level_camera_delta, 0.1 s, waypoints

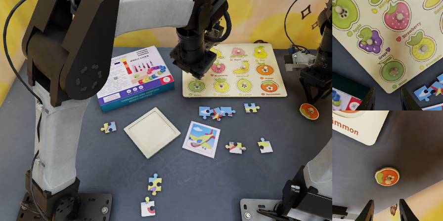R 379 505 356, 13 95 -27, 88 1 47, 37. L 65 497 442, 13 97 19, 77 2 -64, 37. Camera 564, -2 84 54, 100 3 0

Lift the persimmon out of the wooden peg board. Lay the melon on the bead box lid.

R501503499500499500499 L506504500499503500499
